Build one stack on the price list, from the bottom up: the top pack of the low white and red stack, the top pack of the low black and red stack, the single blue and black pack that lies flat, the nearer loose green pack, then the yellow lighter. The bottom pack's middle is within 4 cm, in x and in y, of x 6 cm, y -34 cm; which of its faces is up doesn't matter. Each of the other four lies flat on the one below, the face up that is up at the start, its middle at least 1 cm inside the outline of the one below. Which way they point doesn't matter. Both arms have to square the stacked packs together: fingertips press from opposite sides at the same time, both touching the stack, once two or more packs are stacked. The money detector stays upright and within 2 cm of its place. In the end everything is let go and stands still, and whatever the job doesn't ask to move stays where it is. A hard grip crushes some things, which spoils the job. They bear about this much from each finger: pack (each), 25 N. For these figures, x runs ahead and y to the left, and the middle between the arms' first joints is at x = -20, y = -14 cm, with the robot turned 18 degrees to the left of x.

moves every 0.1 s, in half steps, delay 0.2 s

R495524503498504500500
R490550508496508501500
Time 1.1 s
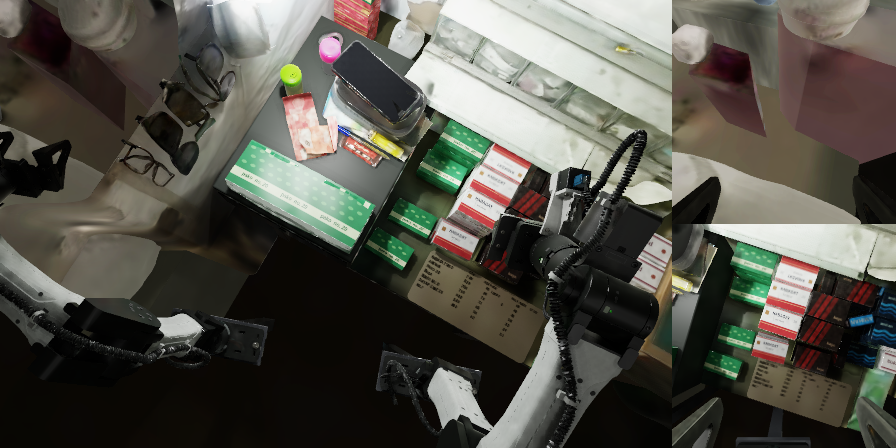C578 R570662281509588546598501479094 L376663321515556582599498483094

R484572512494512501500
R481568516498516500500
R486558519503518497500
R488558521505520497500
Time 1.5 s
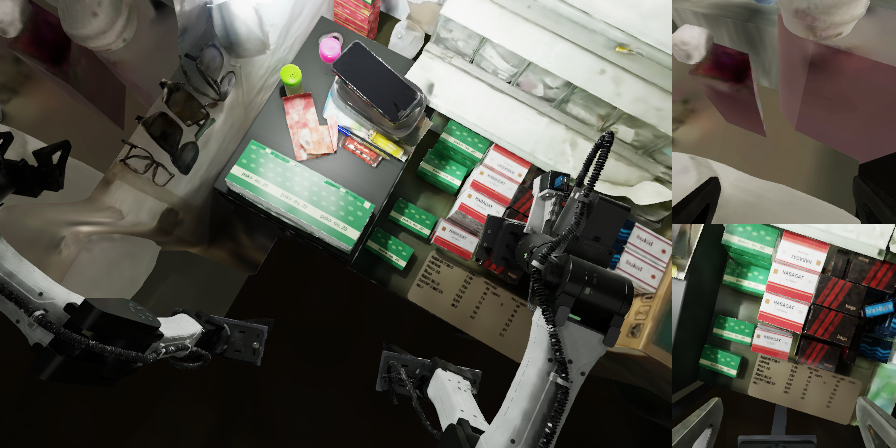C578 R567675282507592538597502476094 L376663321515556582599498483094

R491560523505522497500
R491560523505522497500
R491562524505522497500
R489564525506520499500
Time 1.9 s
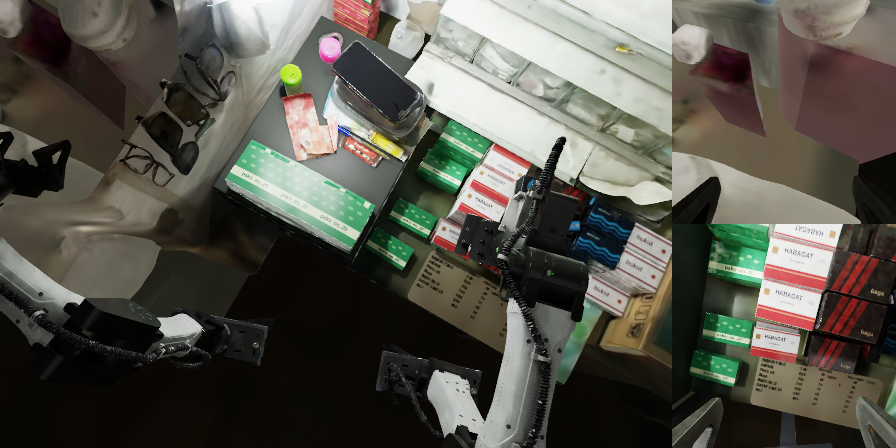C578 R563688283510594534595501469094 L376663321515556582599498483094

R489564527506518499500
R491564526504518499500
R493560526502518498500
R495554524502518498500
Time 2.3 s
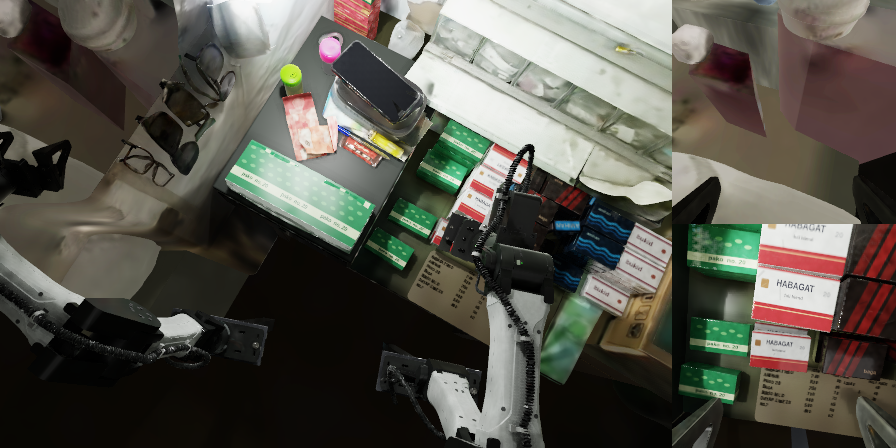C578 R561700285512594532593501463094 L376663321515556582599498483094

R498546519502516498500
R499536515502514500500
R501522512502510500500
R500520508502508500500
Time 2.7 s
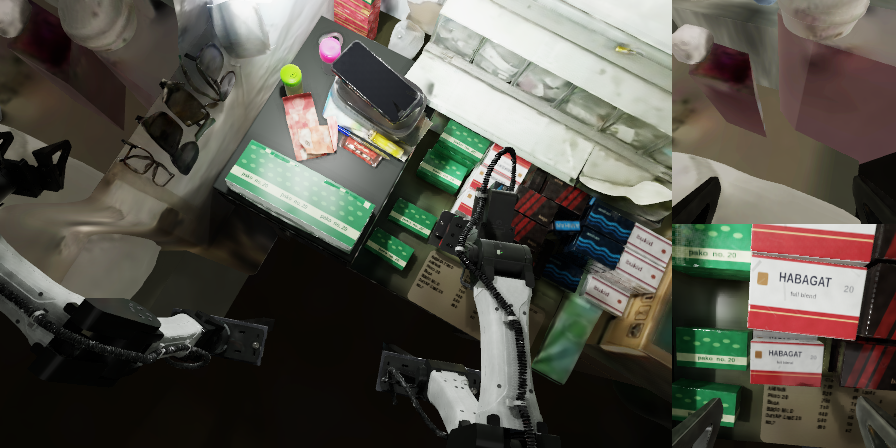C578 R559708287514594530590500457094 L376663321515556582599498483094

R501518506500506498500
R500524502
R500524500
R500524500
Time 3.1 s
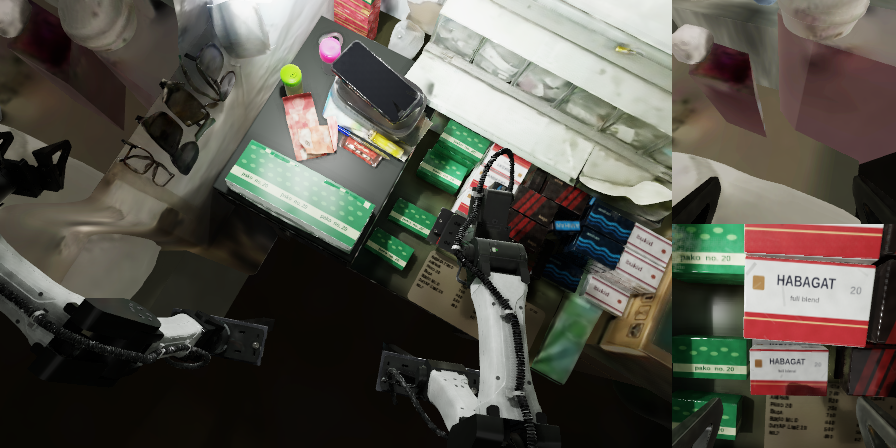C578 R559711288515594530589501455094 L376663321515556582599498483094

R500522500498504498500
R500518502
R500514500
R500510500
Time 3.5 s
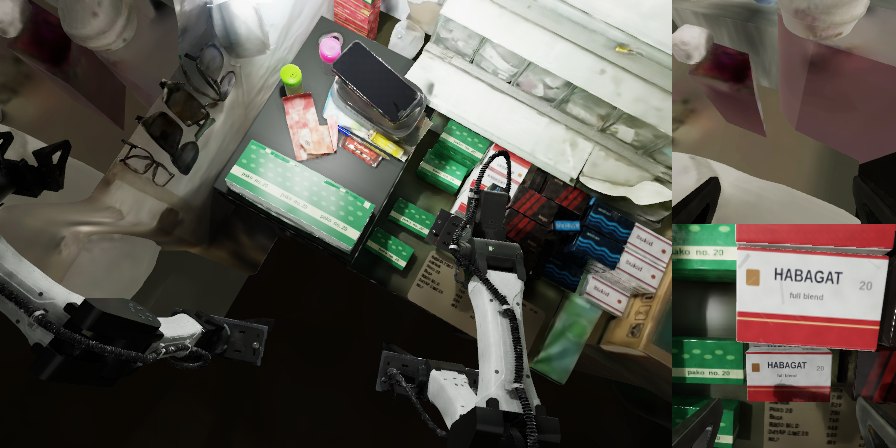C578 R559713288515594530589500454094 L376663321515556582599498483094

R500508498
R500506498
R499508496
R499508496
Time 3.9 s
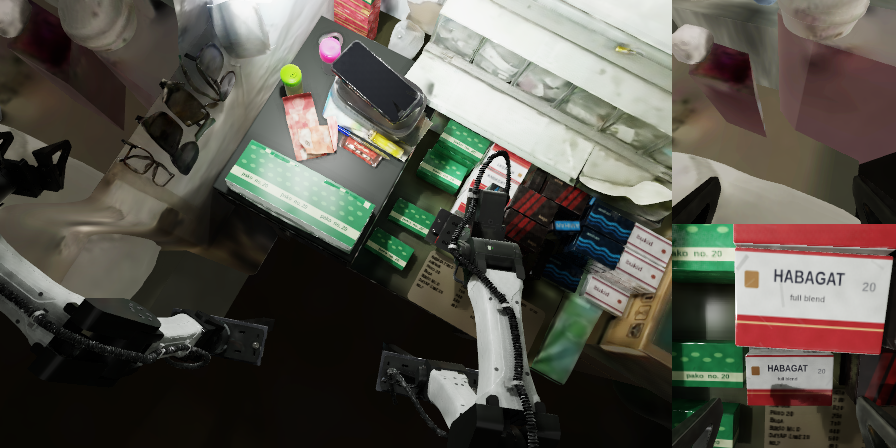C578 R560714289515594530589501454094 L376663321515556582599498483094

R499506496
R500504498
hold
hold
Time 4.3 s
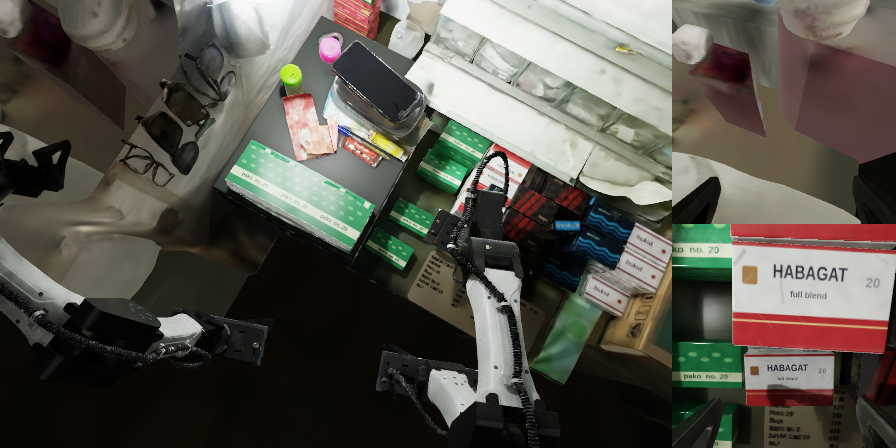C578 R559714288516594529588500453094 L376663321515556582599498483094

hold
R502522500493500504500
R502536502487498507500
R502536502487498507500
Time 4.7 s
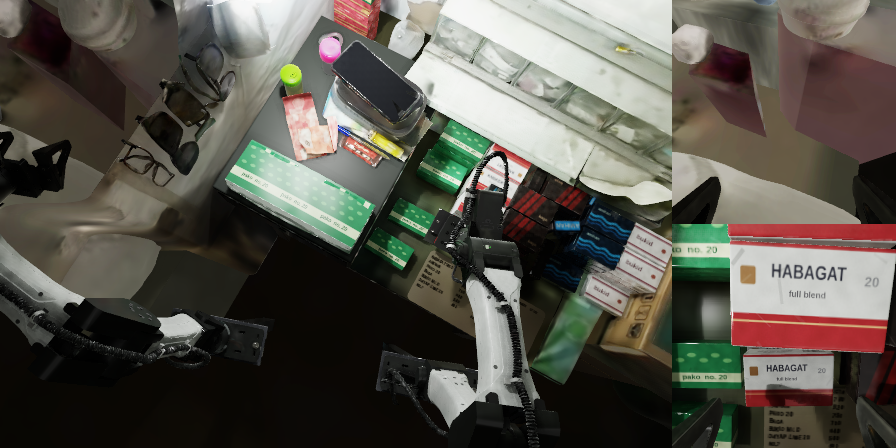C578 R559715288516595528588499453094 L376663321515556582599498483094

R498530502493498508500
R499522506499498506500
R501524504499498506500
R501522504499498506500
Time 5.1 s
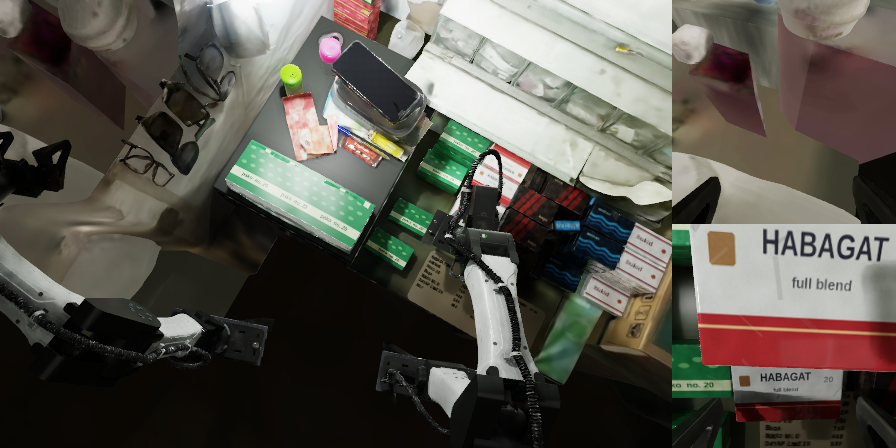C578 R560721288515596522588497453094 L376663321515556582599498483094

R498518502501498506500
R497514505501496506500
R497516503501496506500
R497518505501496506500
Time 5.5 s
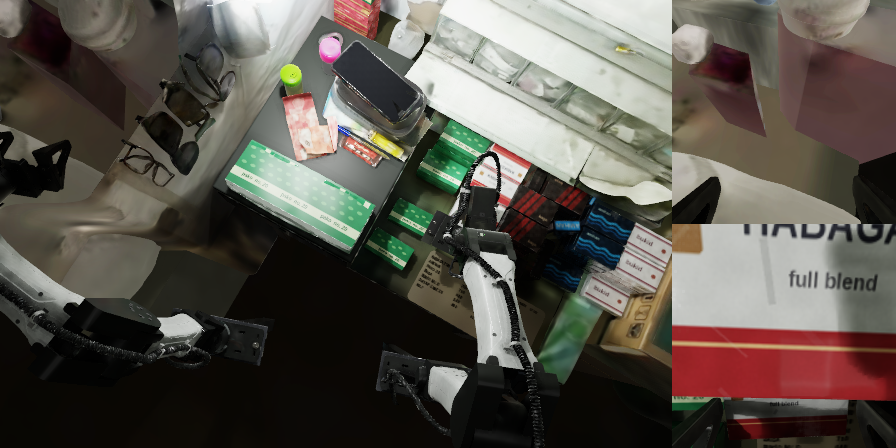C578 R560725288515597521588496453094 L376663321515556582599498483094

R497518503501496506500
R497510503501496506500
R497504503501496506500
R497500503501496506500
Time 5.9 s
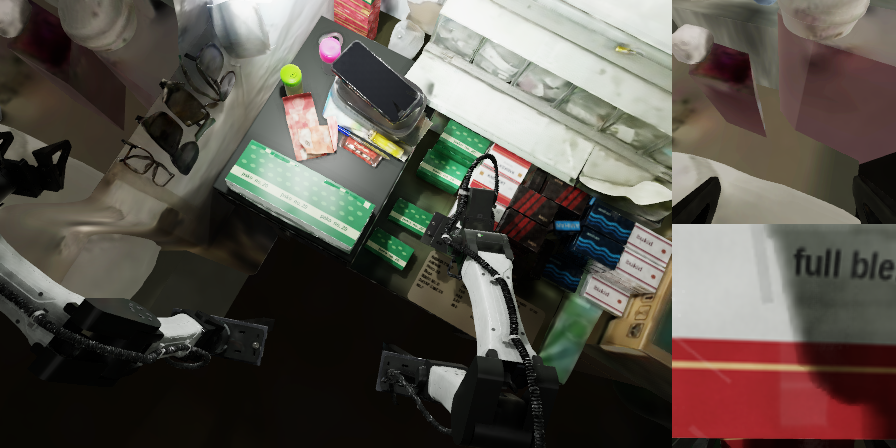C578 R560727288515597521588496453094 L376663321515556582599498483094

R497500503501496506500
R496500501501496506500
R496500501501496506500
R496500501
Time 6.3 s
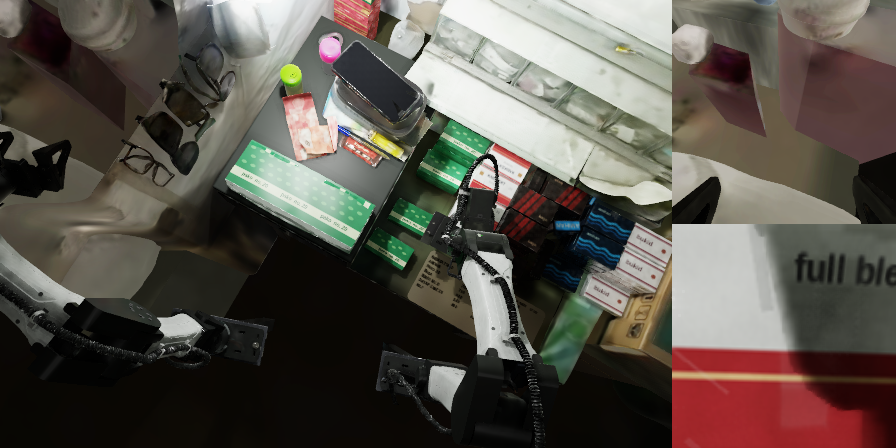C578 R560727288514597521588497453094 L376663321515556582599498483094

hold
hold
hold
hold
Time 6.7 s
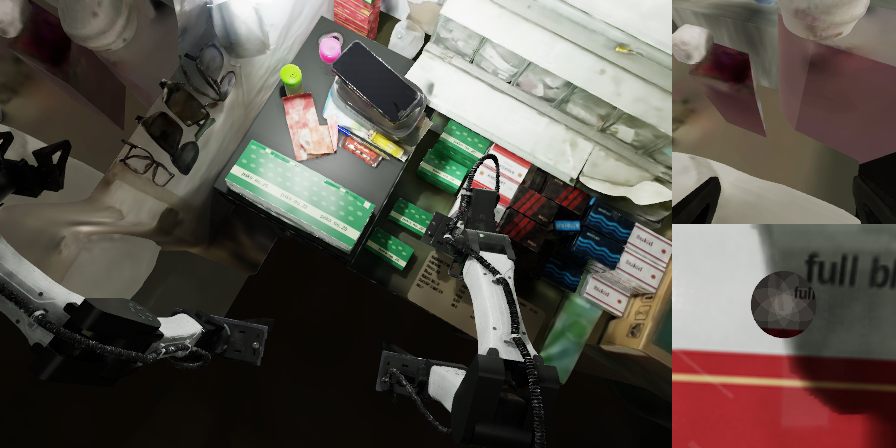C578 R559727288512597522589499454094 L376663321515556582599498483094

R502500500500500500495
R502500500500500500495
R500500500500502500495
R500500500500500500495
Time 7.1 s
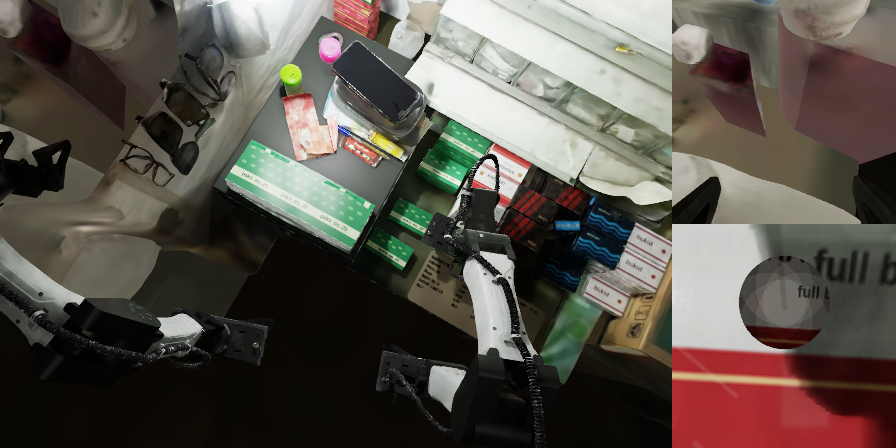C578 R560727288512597522589499454090 L376663321515556582599498483094

R500500500500500500495
R500500500500500500495
hold
hold
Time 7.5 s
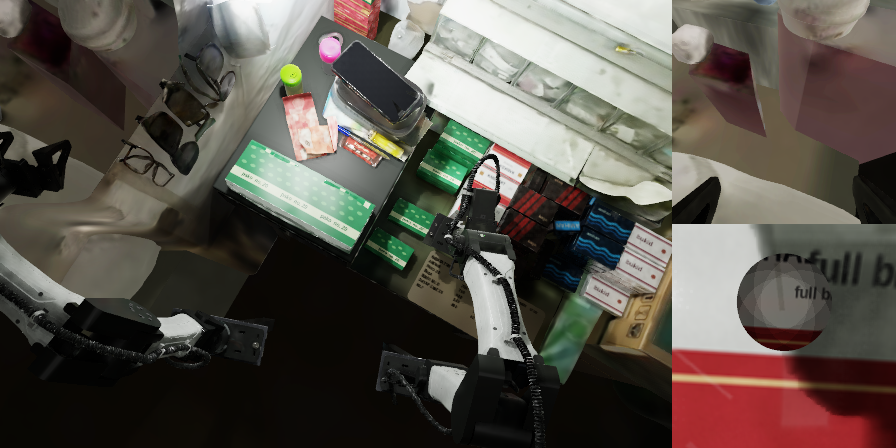C578 R560727288512597522589499454084 L376663321515556582599498483094

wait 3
R497484495
R494468491
R491450486
R488430482
R492436490
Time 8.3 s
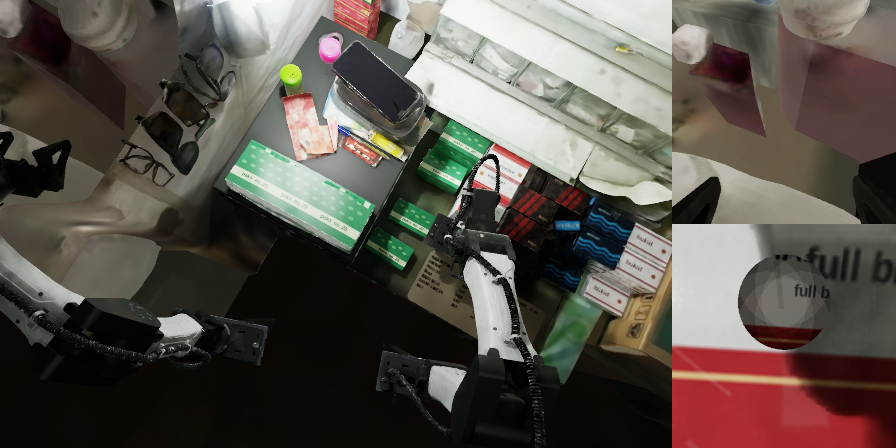C578 R559727287512597521589499454083 L376663321515556582599498483094

R495450497
R495470497
R495476497
R495474503
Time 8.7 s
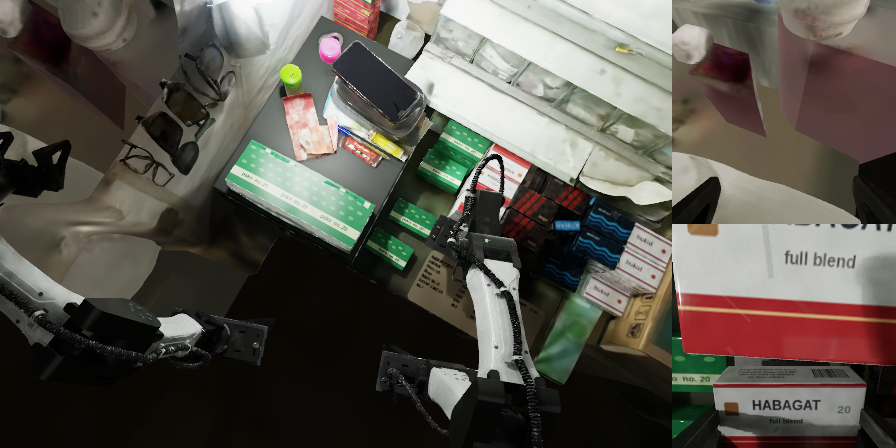C578 R559722286512597521589499454083 L376663321515556582599498483094

R495474505
R497476507
R498484502
R500492500
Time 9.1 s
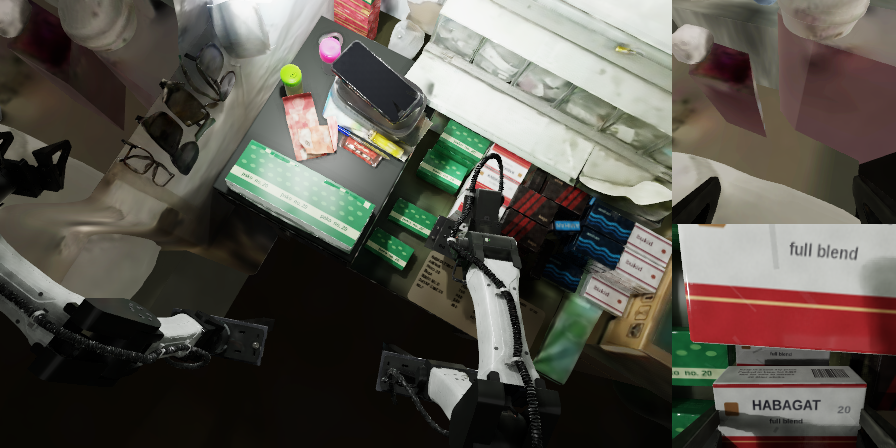C578 R559720286512597521589499455083 L376663321515556582599498483094

hold
hold
hold
hold
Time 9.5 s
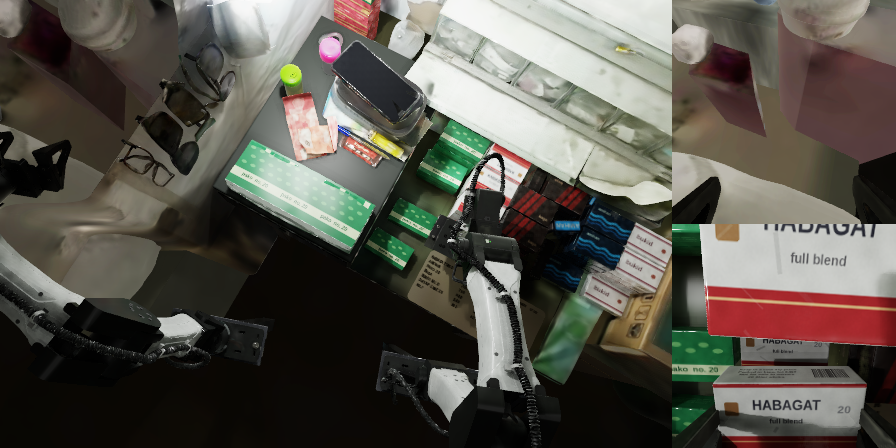C578 R558719286511597522589500454083 L376663321515556582599498483094

R504488481500508498500
R506476462500514500500
R508478433500516500500
R512488412498516498500
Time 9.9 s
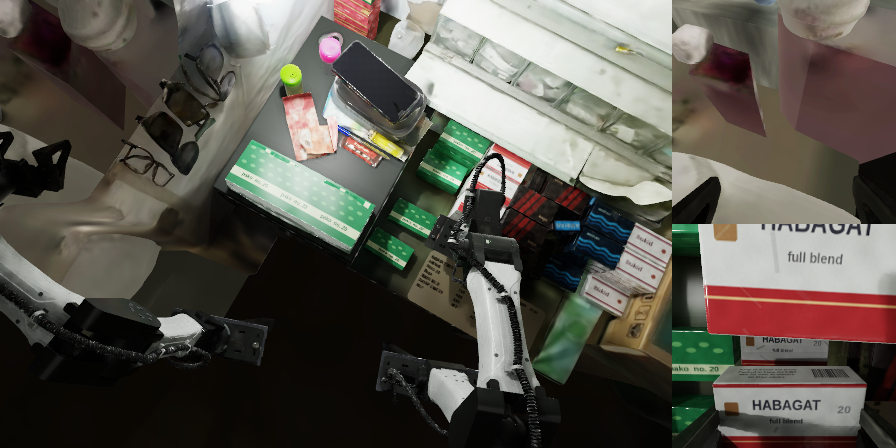C578 R558717285512597523588501452083 L376663321515556582599498483094

R514510395492516500500
R515538388486518501500
R516554392486520501500
R513560399488520501500
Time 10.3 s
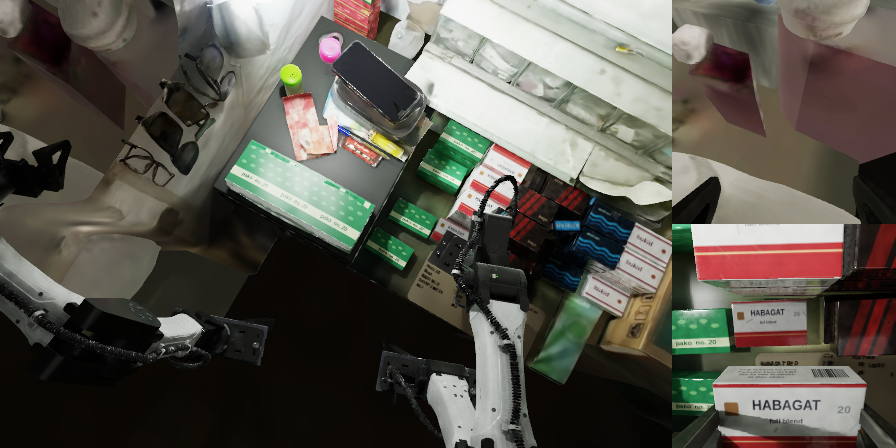C578 R559712273513596526584503446083 L376663321515556582599498483094

R510566424490520500500
R507568449492516500500
R507568466491514498500
R512560481495514497500
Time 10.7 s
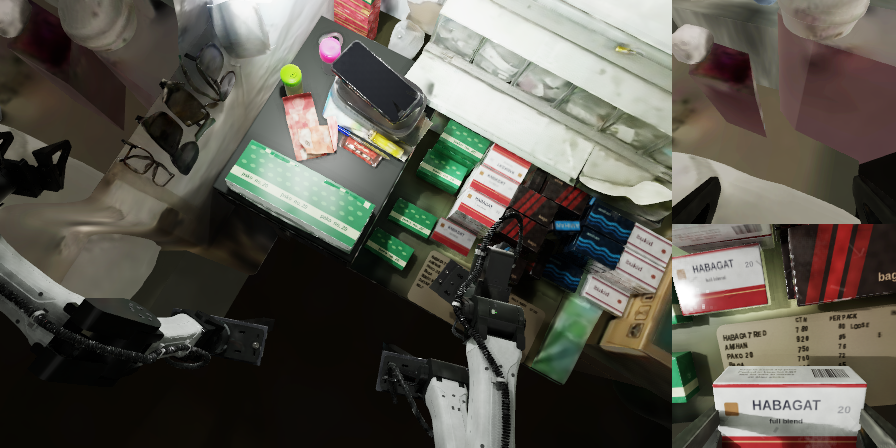C578 R559720261514597521579502439083 L376663321515556582599498483094

R514548491499512496500
R515536495501510496500
R515534495501508494500
R513534495499506494500
